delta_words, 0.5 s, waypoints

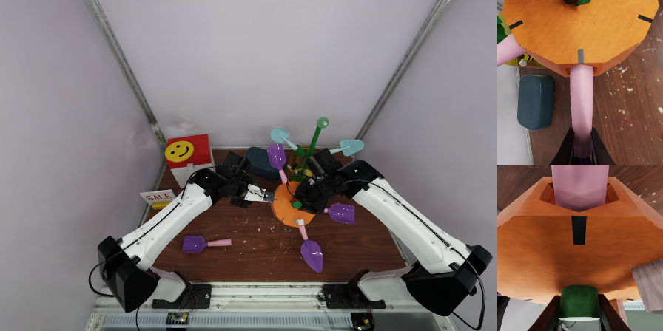R 167 569 298, -36 92 15, 74 38 -55, 32. L 16 573 337, 52 80 29, -23 46 -86, 18. Camera 800, -1 77 64, 100 1 0

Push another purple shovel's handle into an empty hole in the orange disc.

R left 11 up 8 away 2 tipaway 1 ccw 1 tipleft 3 close 32 L right 33 down 1 near 4 cw 2 tipright 1 close 18
